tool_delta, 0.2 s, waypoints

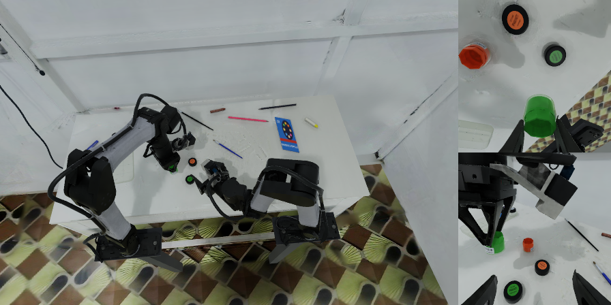R -115 848 393, -69 12 71, 72 -2 70, 75. L -227 849 406, 5 99 -15, 61 -15 -78, 29. Camera 959, -2 88 48, 100 2 0

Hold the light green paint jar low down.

R498449517488504502501 L434491492490502506490
